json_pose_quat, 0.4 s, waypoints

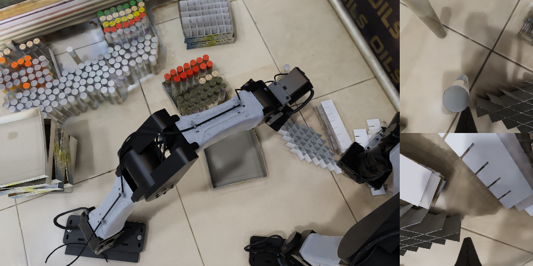R 212 -362 46, -3 2 -100, -58 -81 0, 0. L 363 -161 49, 36 -24 -90, -58 -82 -1, 0. Camera 35 -3 810, 30 3 -95, 11 -99 0
{"right": {"position": [0.212, -0.362, 0.046], "rotation": [0.005, -0.951, 0.307, 0.019], "gripper": 0.000}, "left": {"position": [0.363, -0.161, 0.049], "rotation": [0.061, 0.928, -0.297, 0.215], "gripper": 0.000}}

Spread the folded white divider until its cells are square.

{"right": {"position": [0.227, -0.353, 0.034], "rotation": [0.001, -0.953, 0.304, 0.003]}, "left": {"position": [0.364, -0.162, 0.033], "rotation": [0.064, 0.928, -0.296, 0.219]}}
